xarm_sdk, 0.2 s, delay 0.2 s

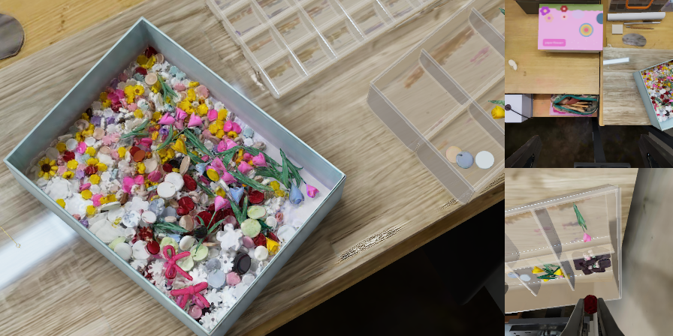R 248 -333 77, -20 -2 -98, -1 -100 2, 14. L 273 278 312, 46 2 -89, 2 -100 -1, 95. Camera 58 74 844, 27 -15 -95, -50 -87 0
right.set_servo_cartesian([248.0, -333.0, 76.9, 178.5, 11.5, -1.0])
right.set_gripper_position(130)
left.set_servo_cartesian([273.1, 278.2, 312.5, -179.5, -27.4, 0.9])
left.set_gripper_position(850)

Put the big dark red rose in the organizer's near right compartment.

right.set_servo_cartesian([242.4, -330.5, 50.0, 180.2, 14.3, 0.1])
right.set_gripper_position(106)
left.set_servo_cartesian([273.0, 278.2, 312.6, -179.6, -27.4, 0.9])
